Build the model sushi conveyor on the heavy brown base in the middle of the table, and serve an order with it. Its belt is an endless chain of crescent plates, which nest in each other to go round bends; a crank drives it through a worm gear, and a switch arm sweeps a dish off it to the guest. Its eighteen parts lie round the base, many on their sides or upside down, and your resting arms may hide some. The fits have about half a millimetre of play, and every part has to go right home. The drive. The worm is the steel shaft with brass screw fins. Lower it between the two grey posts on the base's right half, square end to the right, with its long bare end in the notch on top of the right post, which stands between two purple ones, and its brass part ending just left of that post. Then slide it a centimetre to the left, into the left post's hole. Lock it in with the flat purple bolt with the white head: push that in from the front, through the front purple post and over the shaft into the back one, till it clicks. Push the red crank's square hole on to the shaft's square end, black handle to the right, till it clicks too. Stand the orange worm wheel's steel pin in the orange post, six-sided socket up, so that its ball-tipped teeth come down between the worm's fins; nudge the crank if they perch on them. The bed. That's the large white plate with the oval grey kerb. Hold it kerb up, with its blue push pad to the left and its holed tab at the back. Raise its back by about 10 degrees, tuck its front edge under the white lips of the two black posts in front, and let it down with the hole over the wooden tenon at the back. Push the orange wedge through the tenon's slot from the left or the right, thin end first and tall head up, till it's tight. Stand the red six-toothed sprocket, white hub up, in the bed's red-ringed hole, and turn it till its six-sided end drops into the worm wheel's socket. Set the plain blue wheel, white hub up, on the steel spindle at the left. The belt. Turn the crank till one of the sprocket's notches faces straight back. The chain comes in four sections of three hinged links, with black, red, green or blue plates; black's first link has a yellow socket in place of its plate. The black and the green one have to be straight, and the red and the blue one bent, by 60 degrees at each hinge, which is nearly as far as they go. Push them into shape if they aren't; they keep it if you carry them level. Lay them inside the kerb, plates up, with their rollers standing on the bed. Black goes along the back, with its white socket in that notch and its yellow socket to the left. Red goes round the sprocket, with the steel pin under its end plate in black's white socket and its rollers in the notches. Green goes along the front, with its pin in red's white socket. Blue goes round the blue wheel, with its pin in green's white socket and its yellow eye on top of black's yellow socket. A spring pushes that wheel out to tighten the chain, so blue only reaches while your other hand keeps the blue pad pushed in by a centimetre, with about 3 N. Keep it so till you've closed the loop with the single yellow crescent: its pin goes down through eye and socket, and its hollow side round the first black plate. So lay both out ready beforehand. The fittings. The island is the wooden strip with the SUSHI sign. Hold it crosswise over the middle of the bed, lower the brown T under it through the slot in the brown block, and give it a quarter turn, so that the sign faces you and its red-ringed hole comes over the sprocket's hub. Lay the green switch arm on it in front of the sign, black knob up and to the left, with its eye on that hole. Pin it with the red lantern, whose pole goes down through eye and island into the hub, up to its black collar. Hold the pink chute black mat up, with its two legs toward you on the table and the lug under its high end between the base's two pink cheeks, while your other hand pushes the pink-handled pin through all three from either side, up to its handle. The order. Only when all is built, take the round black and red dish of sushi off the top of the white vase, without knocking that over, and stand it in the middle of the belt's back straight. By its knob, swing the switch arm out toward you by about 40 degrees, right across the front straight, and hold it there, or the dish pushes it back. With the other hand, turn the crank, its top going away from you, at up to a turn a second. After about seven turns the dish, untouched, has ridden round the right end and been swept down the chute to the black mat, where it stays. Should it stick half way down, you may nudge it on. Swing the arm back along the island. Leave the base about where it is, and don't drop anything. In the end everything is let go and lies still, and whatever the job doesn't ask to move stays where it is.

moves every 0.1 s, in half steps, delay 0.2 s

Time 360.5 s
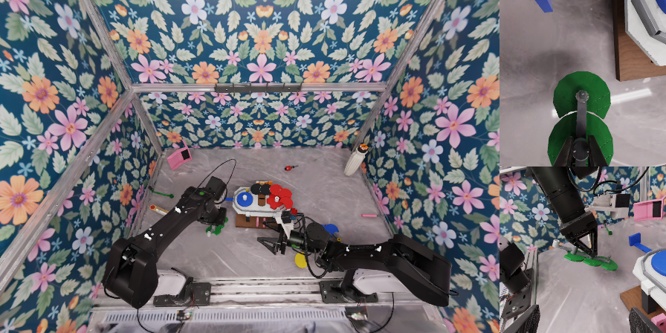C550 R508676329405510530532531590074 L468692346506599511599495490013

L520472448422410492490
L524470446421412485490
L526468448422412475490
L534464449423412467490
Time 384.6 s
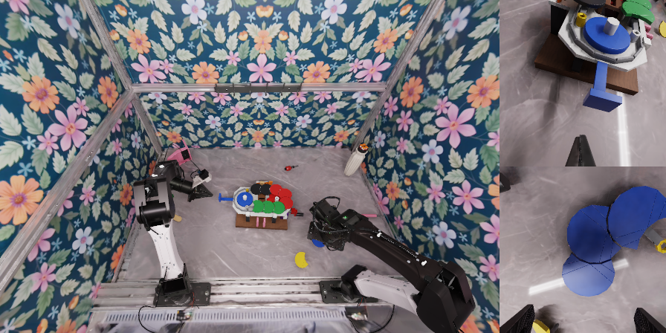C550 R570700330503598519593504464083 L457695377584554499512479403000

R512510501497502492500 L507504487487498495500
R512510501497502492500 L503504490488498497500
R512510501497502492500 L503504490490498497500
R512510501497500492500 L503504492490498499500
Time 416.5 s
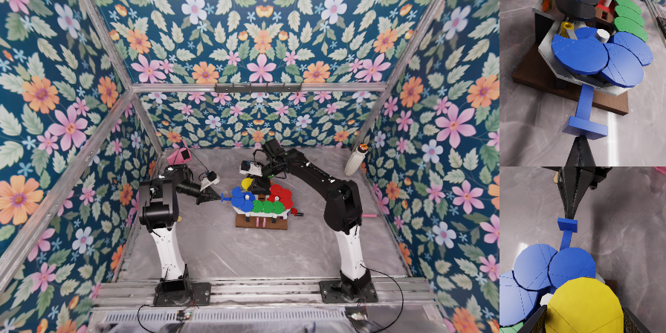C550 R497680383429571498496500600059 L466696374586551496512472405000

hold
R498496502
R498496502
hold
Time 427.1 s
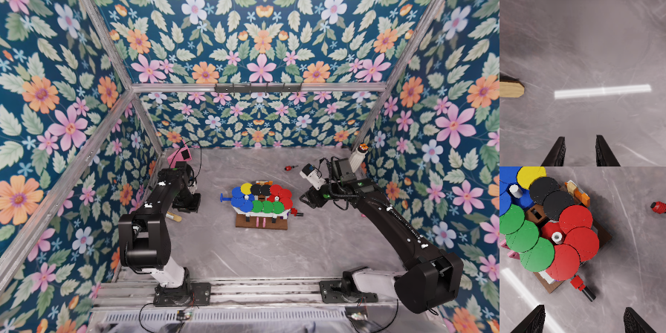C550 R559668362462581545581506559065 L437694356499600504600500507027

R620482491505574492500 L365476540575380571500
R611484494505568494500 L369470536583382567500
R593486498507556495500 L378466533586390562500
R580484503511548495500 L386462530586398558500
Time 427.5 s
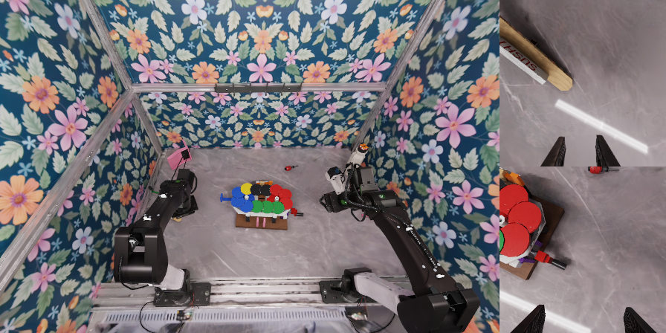C550 R578668356483584552597504526065 L427697356471594517582516555027

R561482509513538495500 L392468534577418551500
R549480511515530496500 L395474537565432545500
R534474520515522496500 L405476538550450540500
R525474525517516496500 L414476537539462534500
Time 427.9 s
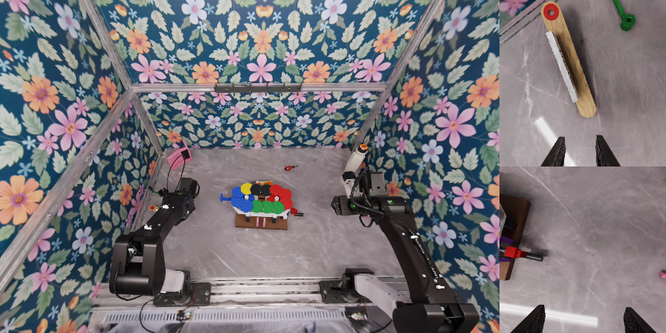C550 R587670352494586551600503508065 L419699356452584527557507582027

R519472528517512496500 L421474528529468533500
R517470528517510496500 L430476518521472532500
R515470528517510496500 L434474513517474532500
R515470530518510498500 L437476509513474530500
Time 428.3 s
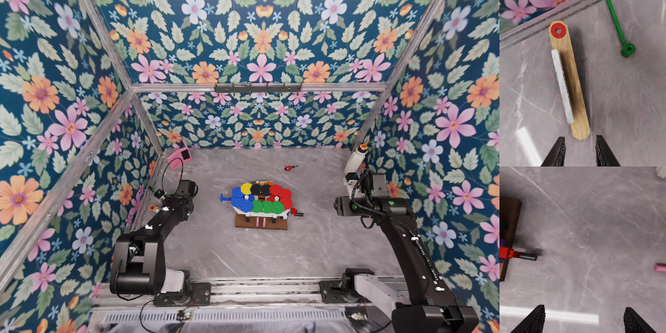C550 R589670352496586551600502505065 L416699360449580532552499585027

R515470530518510498500 L437476505513474530500
R515470530518508498500 L437476505511474529500
R513470532518508498500 L437476505511476529500
R513470532518508498500 L437476505511476531500
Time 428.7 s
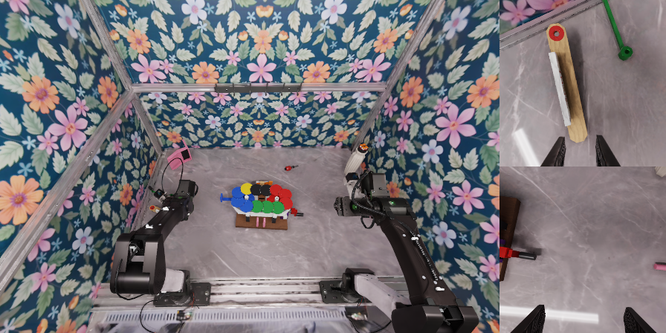C550 R589670351496586550600502504065 L416699360449579533552498586027

R513470532519508496500 L437476505511476531500
R513470532518508498500 L437476505511476529500
R513470532518508498500 L437476505511476529500
R513470532518508498500 L437476505511476531500
R511470531518508498500 L437476505511476531500
R500500500500500500500 L500500500500500500500
hold
R504498504 L492496499
R504484517510502499500 L470486503504490515500
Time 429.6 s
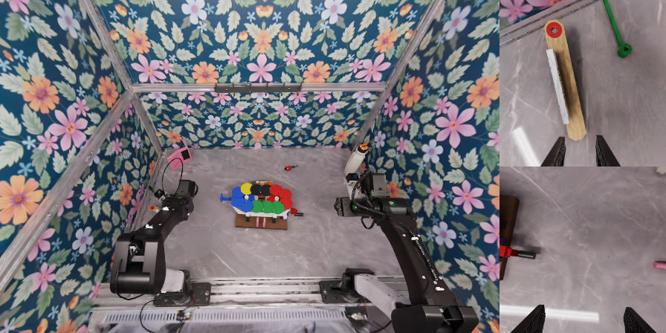C550 R589672349496588547600502504065 L420701360455583533554497584027

R505478525514502500500 L457482505508486521500
R505478527514502498500 L453480509510486523500
R505476529514502498500 L451478509509484525500
R507476529516502498500 L451476509509484525500
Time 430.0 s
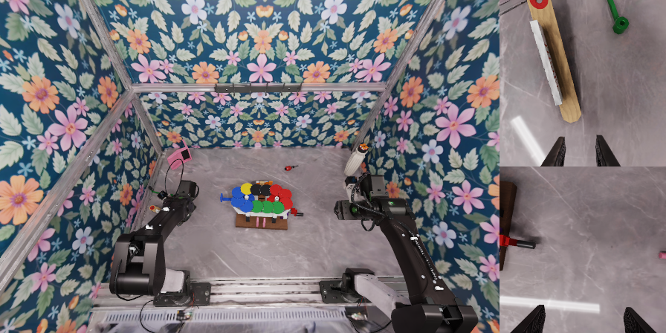C550 R589673348496590544600503504065 L422702359460586532556496583027

R507476531516502498500 L449476509509484527500
R507476531516502498500 L449476510509484527500
R507476531516504498500 L449476510511484527500
R507476531516504498500 L449476510511484525500
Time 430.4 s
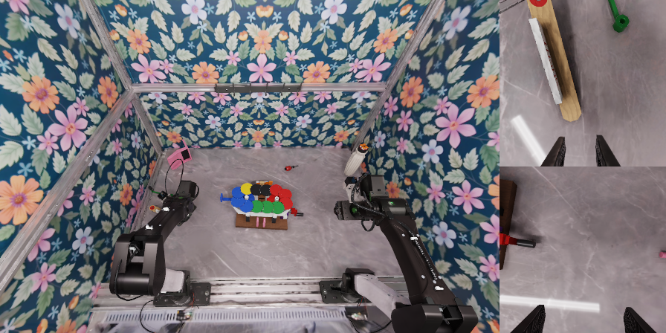C550 R589673348496590544600503504065 L422702359460586532556496583027

R507476531516504498500 L439474509511476531500
R507476531516504498500 L417466509514458542500
R507476531516504498500 L397456507516440552500
R507476531516504498500 L394452509516438556500
R505478527514502500500 L406452510517450550500
R504482521510502499500 L423456508515462544500
R504484517508502499500 L433460507514472538500
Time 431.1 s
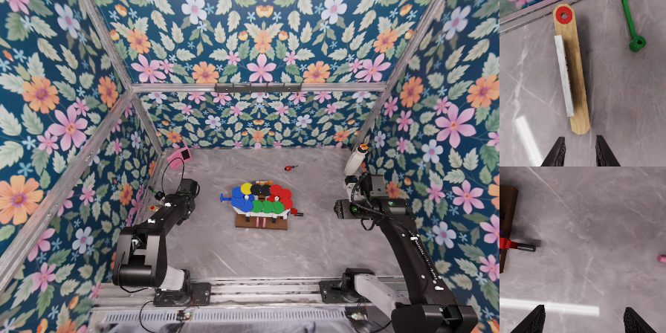C550 R589672349496588547600502505065 L417701359448581525542499591027

R504484515508502499500 L439464509512476536500
R504484515508502499500 L441464510512478534500
R505484513508502499500 L442466512512478534500
R505486513508502499500 L443466510512480534500
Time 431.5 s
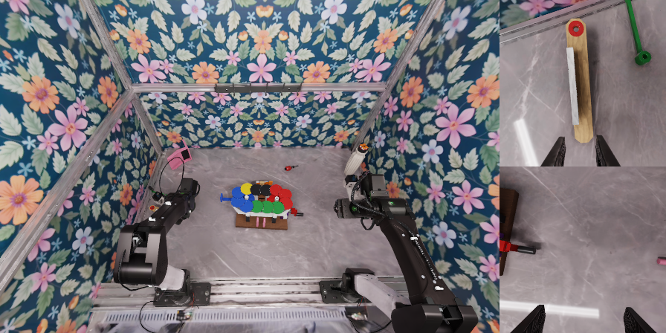C550 R589672350496588547600502505065 L415700358445580524539499592027

R505486513508502499500 L442466512510480533500
R505486513508502499500 L443466510510480533500
R505486513506502499500 L442466512510480533500
R505486511506502499500 L442466512510480533500
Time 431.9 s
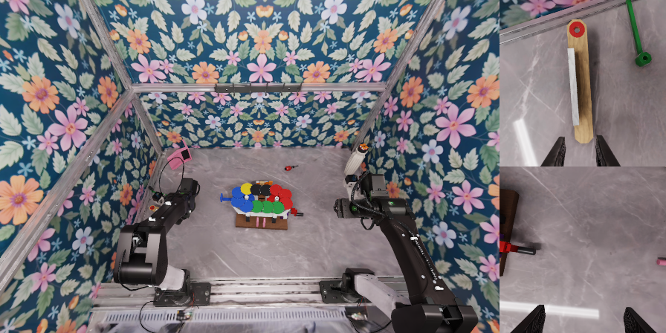C550 R589672350496588548600502505065 L415700358445580524539499592027

R503488510506502499500 L442466512510480533500
R503488510506502499500 L442466512510480533500
R503488508506502499500 L444466512510480533500
R505488509 L449468509511484531500
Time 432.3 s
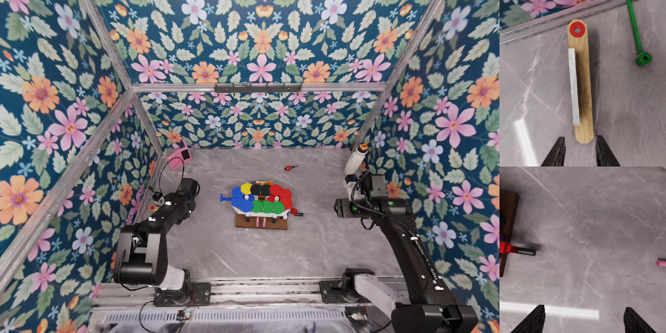C550 R589672350496587548600502505065 L415700359444579523538500592027

R505488509 L453468505509486529500
R503488508 L455470503509486527500
R503488508 L458472501507486525500
R503488508 L458472501507488525500
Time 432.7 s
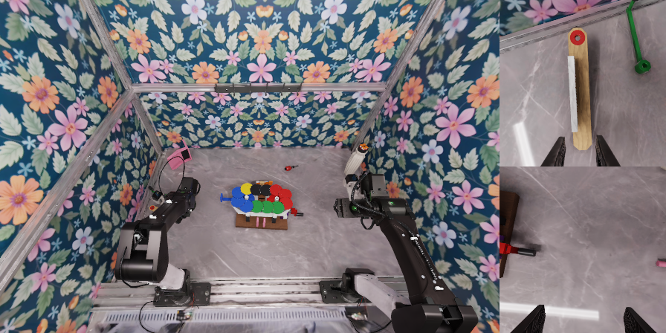C550 R589672350496587548600502505065 L414699359441578523537500593027

R505488509 L458472501507488525500
R505488509 L458472501507488525500
R505488509 L460472502507488525500
R503488508 L460472502507488525500
R503488508 L460472502507488525500
R503488506 L460472502507488525500
R503488506 L460472502507488525500
R503488506 L462474500506490523500
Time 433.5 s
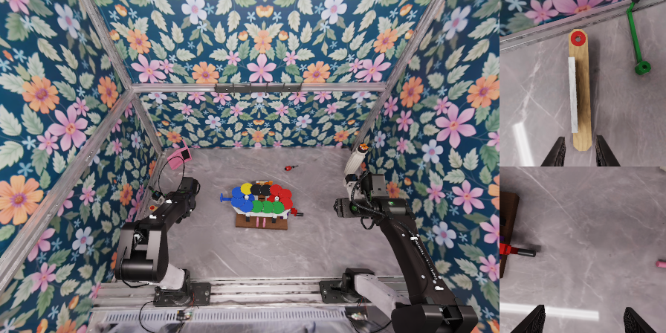C550 R589672351496587549600502505065 L413699360441577523536499593027

R503490506 L468478499504492521500
R503490506 L476482497502494518500
R503490506 L480484498500494516500
R503490506 L482486496500496514500
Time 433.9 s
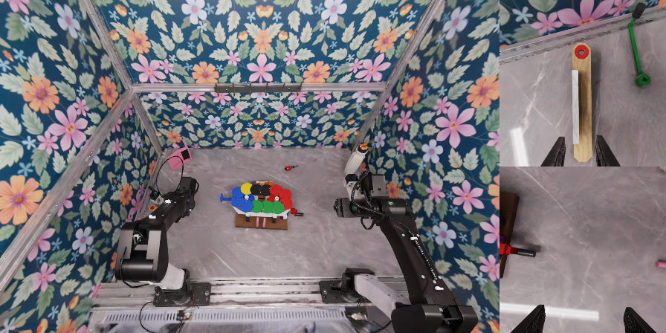C550 R589672351496587549600502505065 L411698360437574523533499594027

R503490506 L484488496500496514500
R503490506 L484488496501496512500
R504490504 L484488496499496512500
R502490504 L484488496499496512500
R502492502 L484488496499496512500
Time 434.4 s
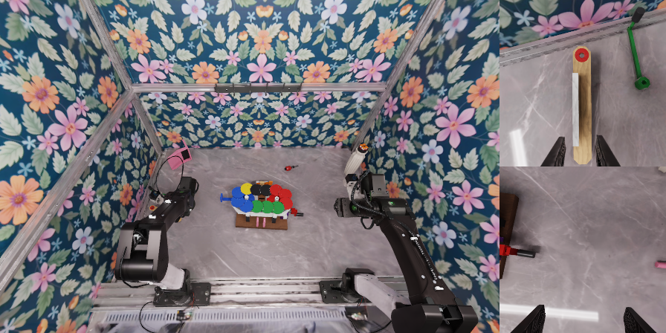C550 R589671351496587549600502504065 L411697360436574523533498594027

R500494502 L484488496499496512500
R500496502 L484488496499496512500
R500494502 L486490496499496512500
R502496502 L490494495499498508500
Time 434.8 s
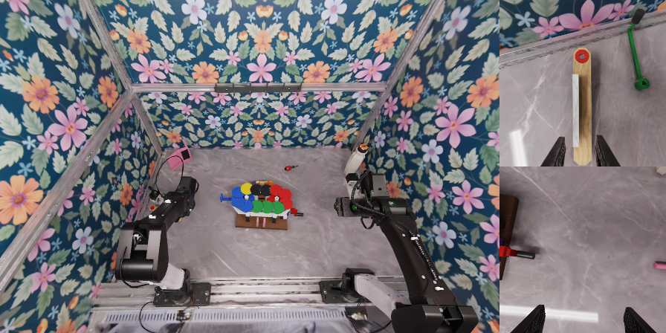C550 R589671351497587550600502504065 L410697360435572523533499595027

R502496502 L494496495
R500496500 L496498498
R500496500 L496498498
R500496500 L498498496
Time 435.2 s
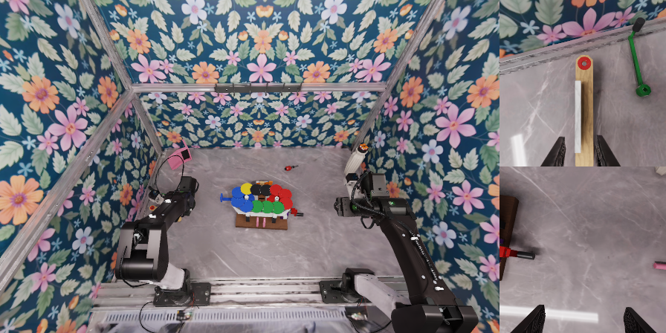C550 R589671351497587550600502504065 L409696360433571523532500595027

R500496500 L498498498
R498496500
R498496500 L492514499
R500496500 L486528500500498502500
R500496500 L480544502
R500496500 L478558500
R500496500 L478552502
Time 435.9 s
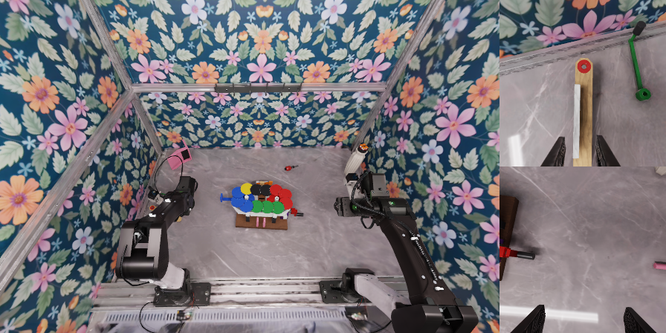C550 R589671351497587550600502504065 L407698361432570522529499596027

R500496500 L479542508
R500496500 L483532510
R500496500 L485528508
L493522505
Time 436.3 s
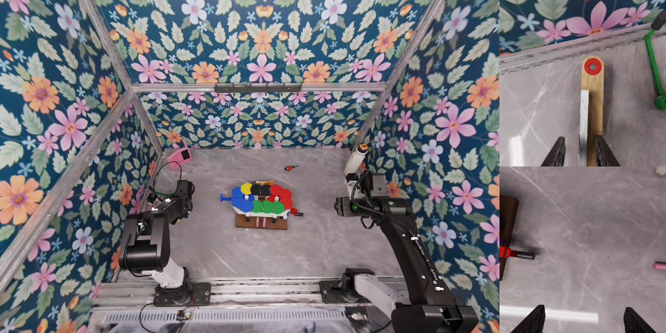C550 R589671351497587550600502504065 L403705361431570520528500596027

L500518502496506498500
L506514499496506498500
L506514497496506498500
L506512497496504498500
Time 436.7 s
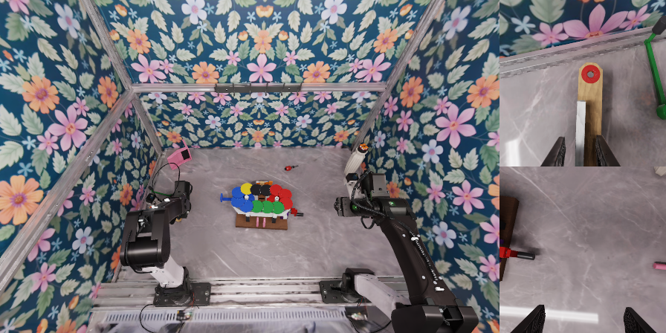C550 R589671351497586550600502504065 L401706362430569521528499596027

L506514497496504498500
L507514495496504498500
L507512495496504498500
L507512495496504498500
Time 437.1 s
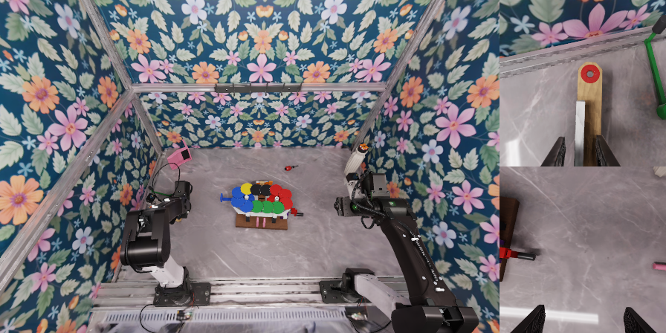C550 R589670351497586551600502504065 L401706362431569521528499596027

L506510497496504498500
L506510497496504498500
L506510497496504498500
L506510497496504498500
L507512495496504498500
L506510497496504498500
L506510497
L506510497
L506510497
L506510497
L504508496
L504506496
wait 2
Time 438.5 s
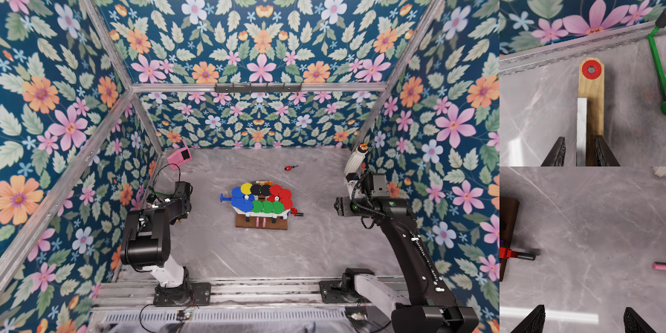C550 R589670351497586551600502504065 L401707362431570520529501596027

hold
L502500500502502500472
L500500500502500500472
L500500500502500500491
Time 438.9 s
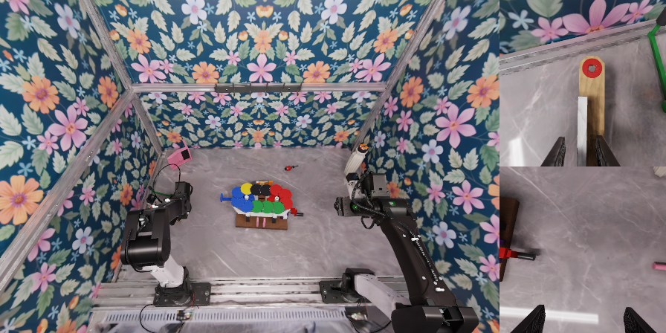C550 R589670351497586551600502504065 L402708361431570521530501596009

L500498500502500500494
L500498500502500498494
L500498500502500498494
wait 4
L502480500
L502462500
L500450500
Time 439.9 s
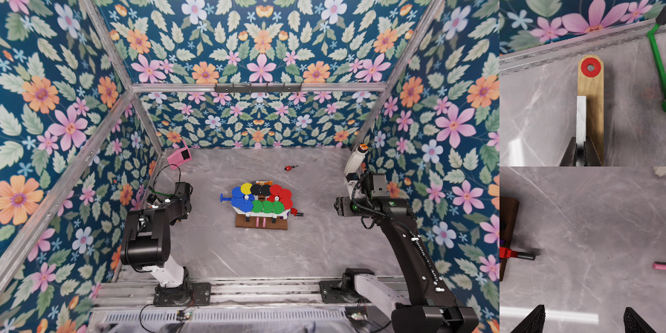C550 R589670351497586550600502504065 L402708362432570521530501595006

L498438504
L507440507502502502494
L519446506498506502494
L540444504496514502494
